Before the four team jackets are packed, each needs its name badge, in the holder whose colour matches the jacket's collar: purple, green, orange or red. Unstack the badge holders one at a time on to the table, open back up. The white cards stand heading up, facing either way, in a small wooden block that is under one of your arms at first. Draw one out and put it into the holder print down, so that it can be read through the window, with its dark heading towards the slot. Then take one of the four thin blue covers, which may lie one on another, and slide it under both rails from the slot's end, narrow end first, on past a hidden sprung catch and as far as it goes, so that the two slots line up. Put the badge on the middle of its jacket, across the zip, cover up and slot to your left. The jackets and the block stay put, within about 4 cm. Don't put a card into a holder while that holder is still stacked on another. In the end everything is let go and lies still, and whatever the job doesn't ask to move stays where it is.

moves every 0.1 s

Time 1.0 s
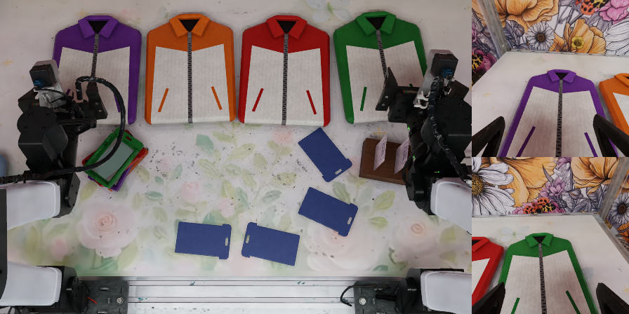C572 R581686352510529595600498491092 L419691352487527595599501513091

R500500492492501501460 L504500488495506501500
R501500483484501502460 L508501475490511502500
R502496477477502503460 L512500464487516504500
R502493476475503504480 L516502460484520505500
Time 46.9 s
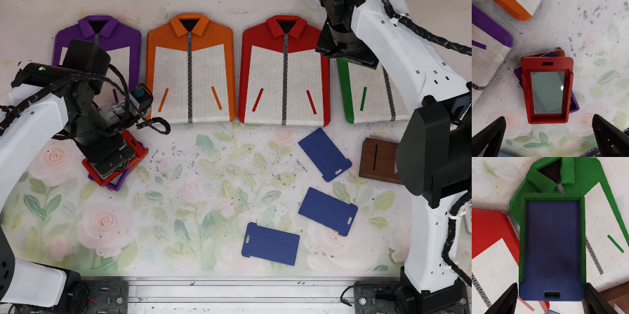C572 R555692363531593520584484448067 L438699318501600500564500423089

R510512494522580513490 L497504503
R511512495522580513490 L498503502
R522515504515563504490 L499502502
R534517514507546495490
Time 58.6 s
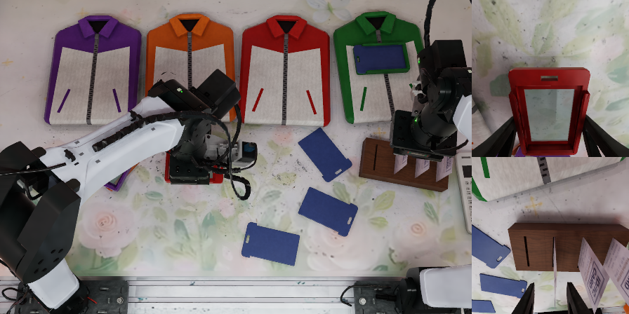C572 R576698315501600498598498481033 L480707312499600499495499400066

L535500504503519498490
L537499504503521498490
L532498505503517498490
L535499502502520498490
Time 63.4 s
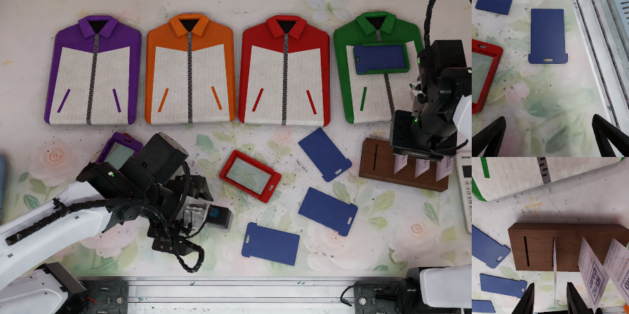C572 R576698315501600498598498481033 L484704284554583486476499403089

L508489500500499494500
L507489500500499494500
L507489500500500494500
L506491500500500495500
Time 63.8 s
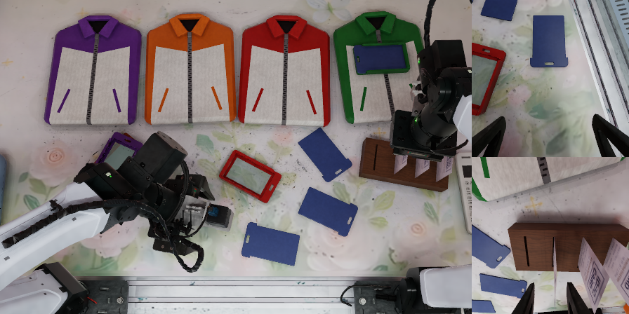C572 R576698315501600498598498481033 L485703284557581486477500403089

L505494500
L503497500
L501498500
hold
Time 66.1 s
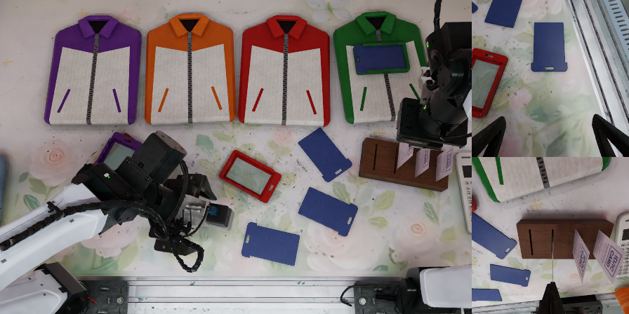C572 R576688316502600498598497480000 L486702284559580486477500403089

R488468494505495505500
R477476491509490508500
R464486488513486512500
R456495488516483513500
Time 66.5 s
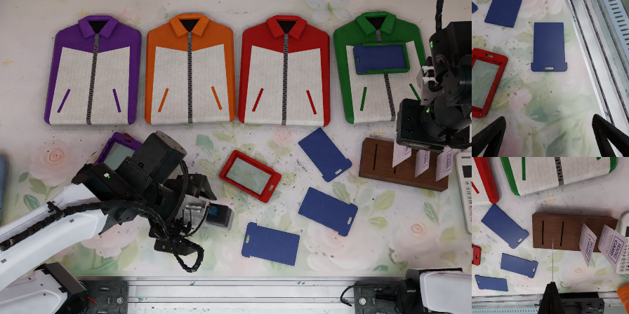C572 R571682313496600505599504487000 L486702283559580486477500403089

R451501492518482515500
R451502498520482515500
R450500503521482516500
R449499505522482517500
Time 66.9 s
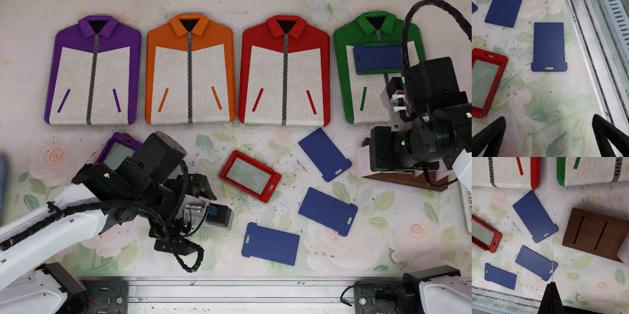C572 R559686308485598515599515503000 L486702283559580486477500403089

R449497505522482517500
R448496505523483518500
R461492509526467507500
R475488512530452497500
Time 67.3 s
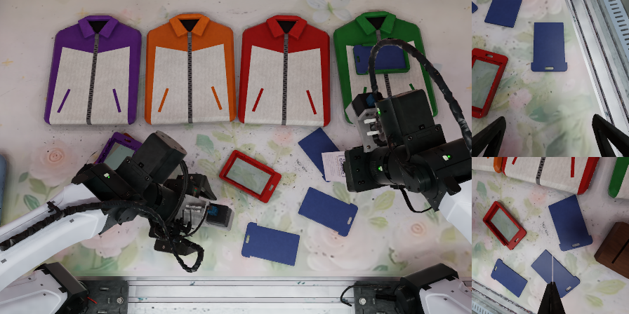C572 R546689306469591526592523531000 L486702283559580486477500403089

R486485514534439487500
R490487511536432482500
R492489507537428479500
R492490506537425478500
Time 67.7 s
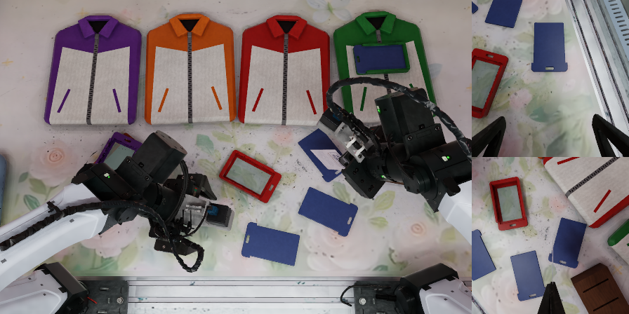C572 R545688309467589530558494581000 L486702284559580486477500403089

R493490505537424477500
R493491505537424476500
R493491504537424476500
R493491504537424476500
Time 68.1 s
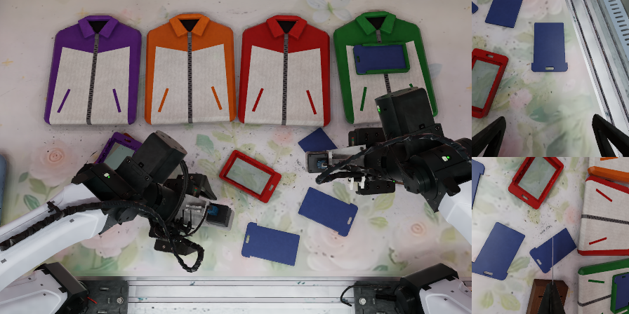C572 R544688310466588531497465594000 L486702284559580486477500403089

R479494501535440487500
R465497498531455498500
R454498495527467507500
R449494498526474513500
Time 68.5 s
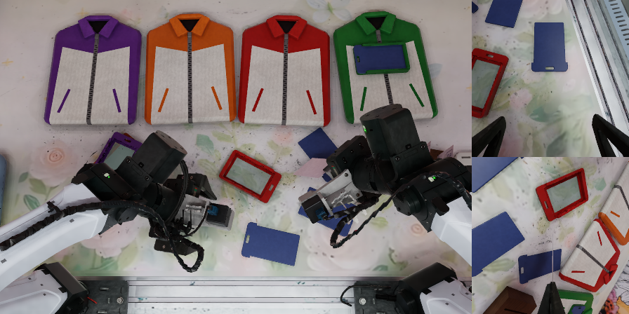C572 R536691307456583534447446565000 L486702284559580486477500403089

R447491502525479516500
R446489504525481519500
R448490505525482520500
R453490506524484520500
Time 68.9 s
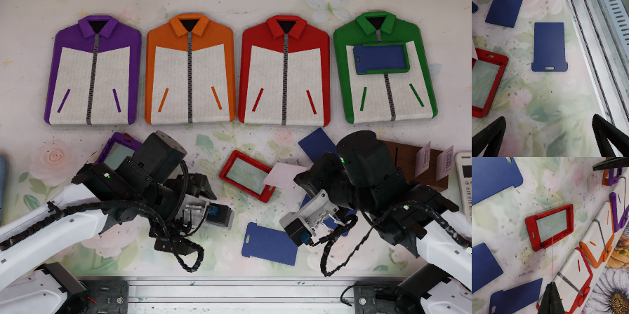C572 R523696304441572537443431545000 L486702284559580486477500403089

R463487508520488517500
R468485513516492514500
R472484516513495511500
R475488514510496509500
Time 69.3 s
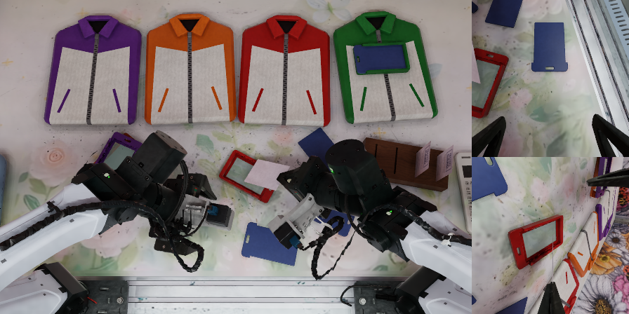C572 R516699306434564539446424535000 L486702284559580486477500403089

R479491511508497507500
R483491509507497507500
R486492508507498506500
R488493507506499506500
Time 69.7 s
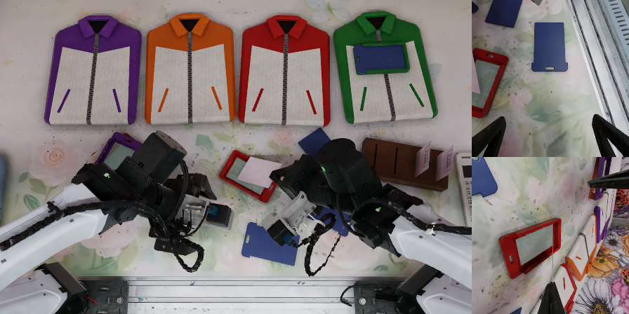C572 R514700308433563539446422533000 L486702284559580486477500403089

R488494506506499505500
R488494507505499505500
R490492507505499505500
R492489507505500505500
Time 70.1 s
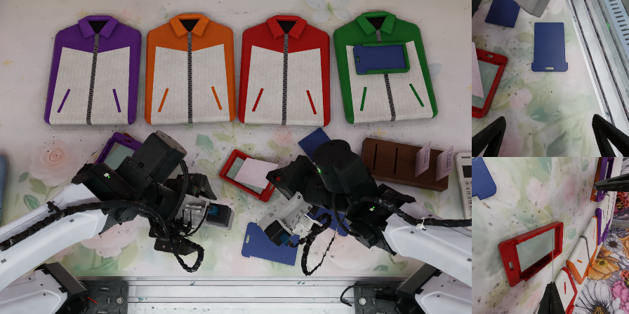C572 R512703308432562538446422532000 L486702284559580486477500403089

R493488505505500505500
R493488505505500505500
R494488505505500505500
R494488505504500504500
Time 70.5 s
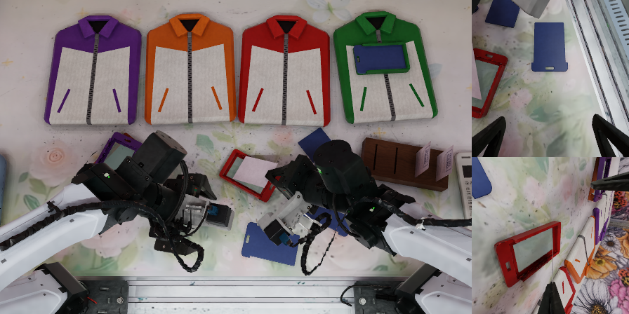C572 R512702309431561539448420531000 L486702284559580486477500403089

R494490504504500504500
R496492503503500503500
R497494502
R499497501
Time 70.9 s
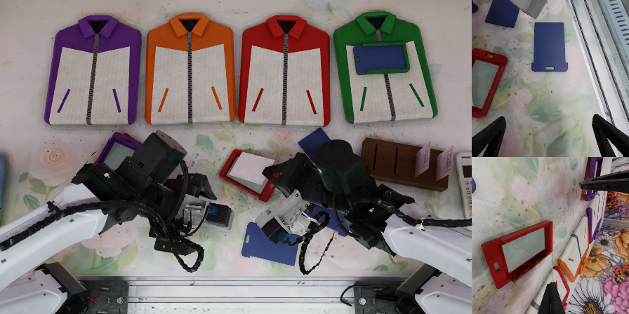C572 R510700309429558541450418528000 L486702284559580486477500403089

hold
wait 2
R500503499
R498506498
R498506498
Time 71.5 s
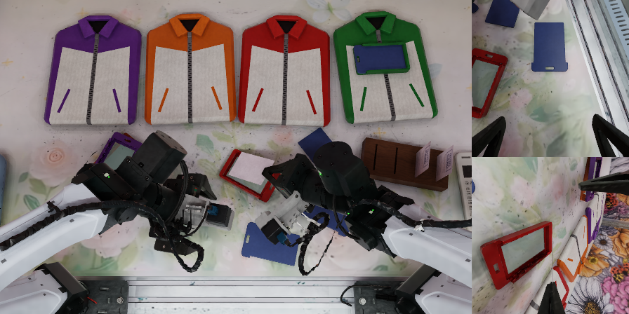C572 R510700309429557541450418528000 L486702284559580486477500403089

R499507500
R500508501
R500510501
R500512501
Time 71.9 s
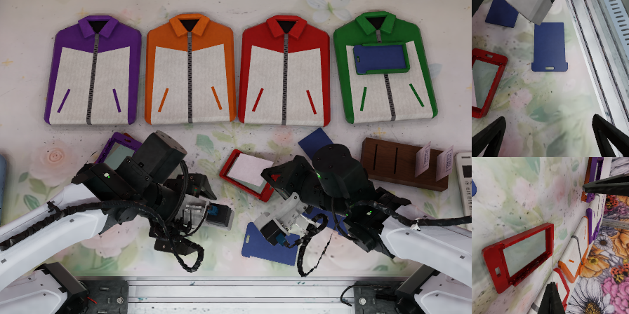C572 R510701309429557541450418528000 L486702284559580486477500403089

R500511501
R500511501
R500507501
R500505501
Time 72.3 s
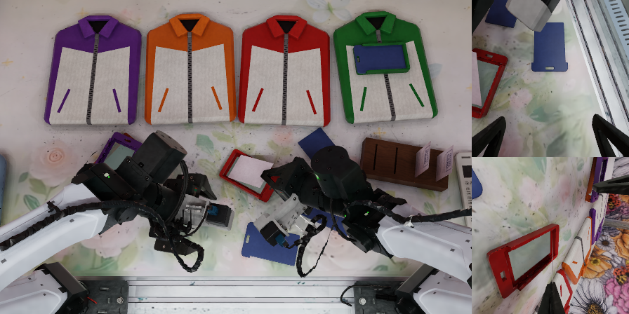C572 R510704309429557541450418528000 L486702284559580486477500403089

R500504500
R500504500
R500505500
R501504500
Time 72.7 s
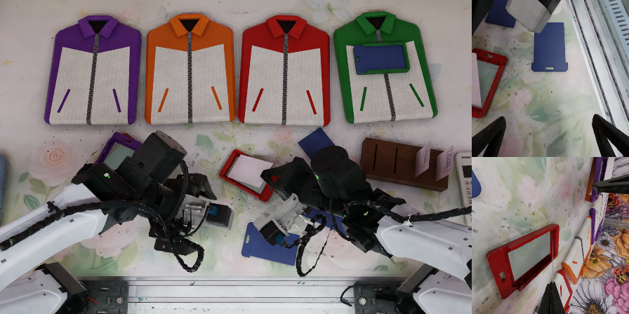C572 R510704309429557541450418528000 L486702284559580486477500403089

R500503500
hold
hold
hold
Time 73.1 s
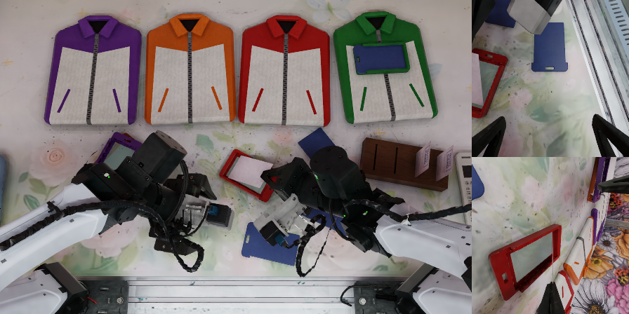C572 R510705309429557541450418528000 L486702284559580486477500403089

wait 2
R497500502
R493500505
R492500506
R491498506
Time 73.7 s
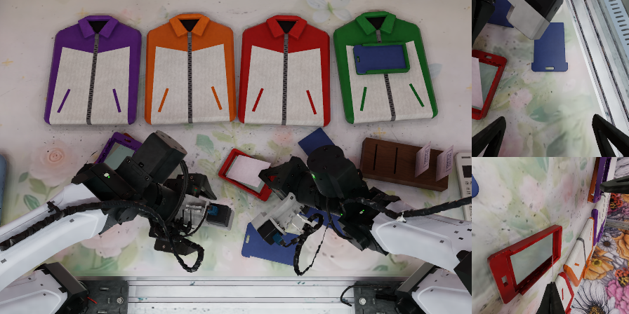C572 R509705310429557541450418528000 L486702284559580486477500403089

R494498504
R496498503
R497498503
R497498503
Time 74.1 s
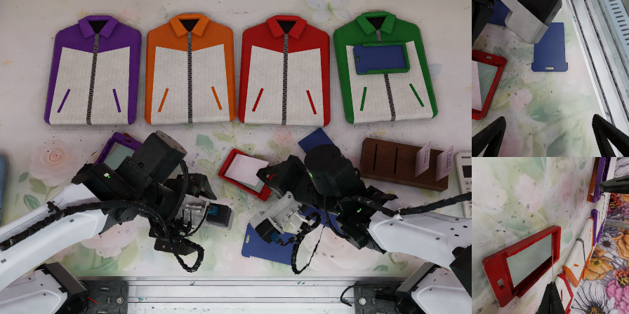C572 R508705310429557541450418528000 L486702284559580486477500403089

R498498502500500500514
R499499501499500499514
R500499500499500499511
hold
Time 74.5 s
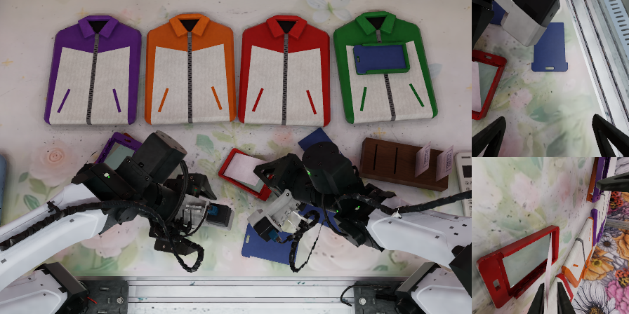C572 R507705311429558541450418528013 L486702284559580486477500403089

hold
hold
R504495498
R508491495
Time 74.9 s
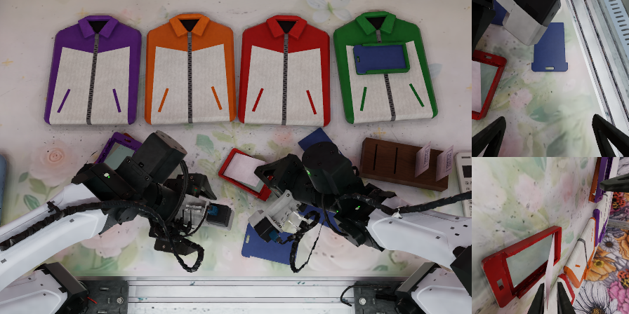C572 R508706311430559540449419529013 L486702284559580486477500403089

R516482491
R523478487
R521489487482512508500
R515504488463524516500
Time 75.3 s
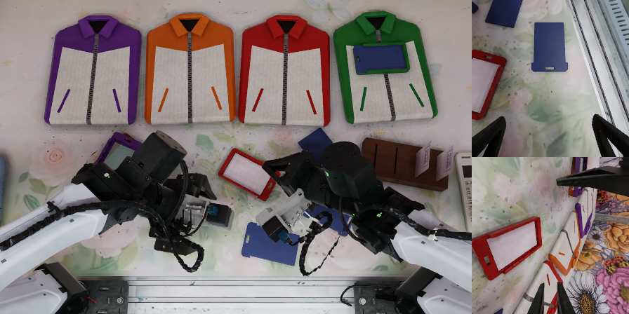C572 R511694310428553545458415533013 L486702284559580486477500403089

R509517489446534523500
R507517490439540528500
R505510497448535519500
R504505504457527508500
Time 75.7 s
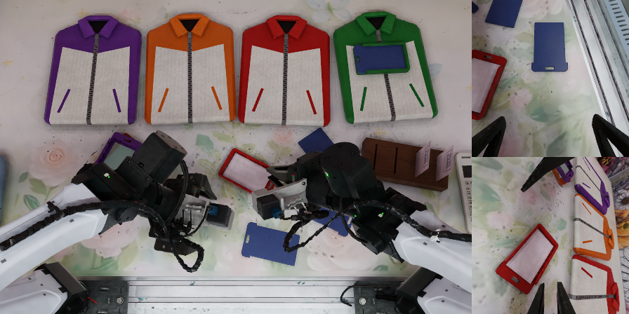C572 R513697308431558543491434574013 L486702284559580486477500403089

R499502511465519498500
R496502514470515493500
R497510510471513489500
R501516507472513486500
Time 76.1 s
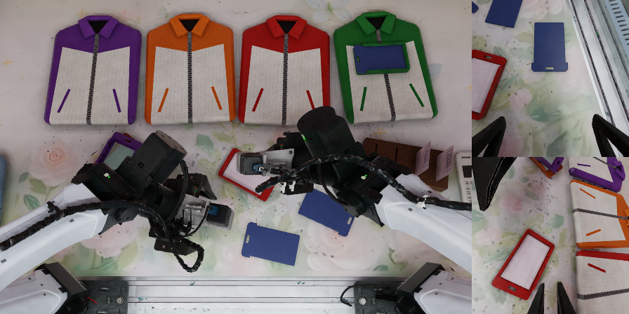C572 R509695315440572534505461592013 L486702284559580486477500403089

R501517506474514484500 L514501497
R501515506475514483500 L527502494
R501514504478513483500 L540504493
R501514500480512483500 L545505496500497500500
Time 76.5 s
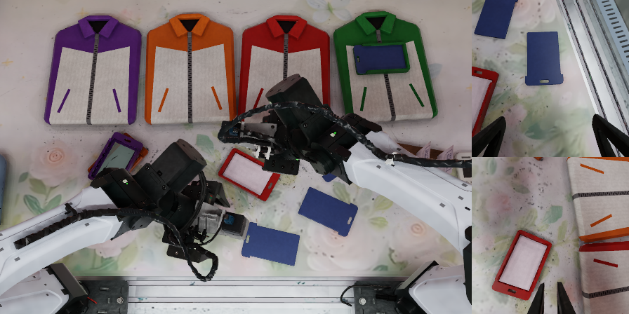C572 R507696320454585525514479597013 L493703280557580483473499404089

R503514496482510485500 L542504500501495499500
R502514495482511483540 L535512502501494499500
R500514496482513481540 L529520504501494498500
R496514495482513479540 L519517505501495498500
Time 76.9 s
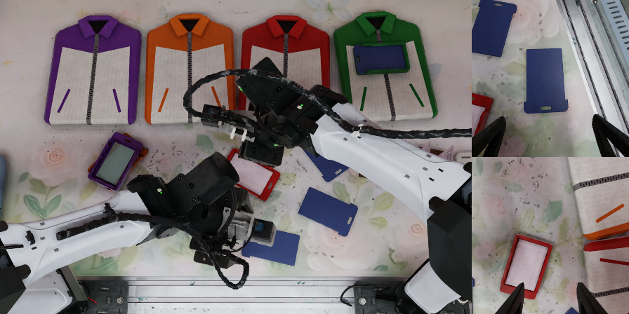C572 R503697322468593517522490597057 L503707278557581484474499403089

R496514493481514478533 L512510505501496498500
R499515489482515476524 L506502504501496498500
R500516487482515474508 L503503501
R503517484484514474500 L501504500
